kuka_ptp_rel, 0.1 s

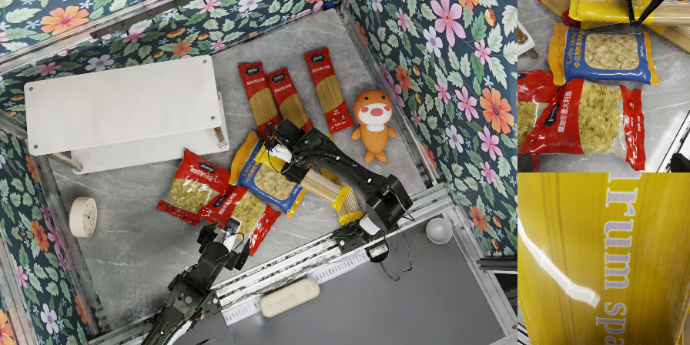R joints 23 93 72 -68 -10 -11, 258 -167 123, -6 16 -99, 56 -81 -17, 65. L joints -59 49 50 -44 -4 -4, 150 81 234, 43 -59 -68, -80 -59 0, 95. Camera 51 44 1524, 17 -7 -98, -41 -91 0

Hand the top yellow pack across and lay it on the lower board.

R: PTP_REL {A1 1.62, A2 0.53, A3 1.98, A4 -1.05, A5 0.65, A6 6.71}
R: GRIP(45.0)
